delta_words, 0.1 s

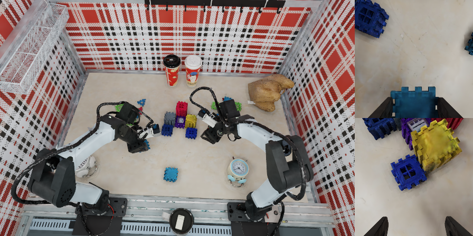R 134 870 490, -48 82 30, 58 4 81, 64. L -140 849 417, 39 91 12, 29 1 -96, 49. Camera 942, 0 84 55, 100 0 0

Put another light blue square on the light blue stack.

R right 44 up 2 away 67 tipaway 2 cw 9 tipleft 3 open 1 L right 27 down 6 near 48 tipnear 2 cw 15 tipright 1 close 12
